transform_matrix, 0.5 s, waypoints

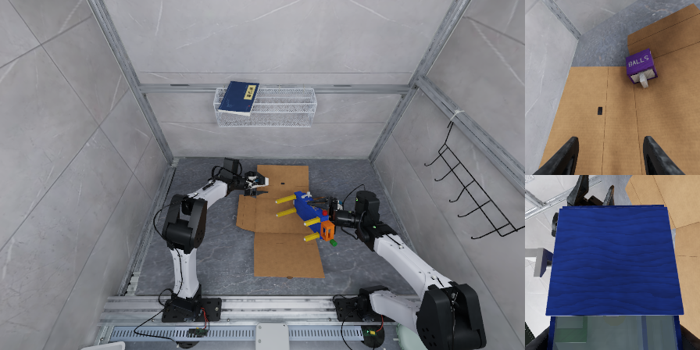R 265 -114 215, 28 94 -22, -45 -7 -89, 84. L 449 46 139, 22 -88 -42, -87 1 -49, 55. Camera -114 64 889, 64 -1 -77, 0 -100 1
right matrix: 0.849 -0.451 0.276 0.265 -0.344 -0.074 0.936 -0.114 -0.402 -0.889 -0.218 0.215; gripper: 0.084
left matrix: -0.431 -0.874 0.223 0.449 -0.471 0.008 -0.882 0.046 0.769 -0.486 -0.415 0.139; gripper: 0.055

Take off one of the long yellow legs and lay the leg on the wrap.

right matrix: 0.849 -0.452 0.274 0.265 -0.343 -0.078 0.936 -0.114 -0.402 -0.889 -0.221 0.214; gripper: 0.070
left matrix: -0.739 -0.599 0.309 0.380 -0.369 -0.024 -0.929 0.065 0.564 -0.800 -0.203 0.192
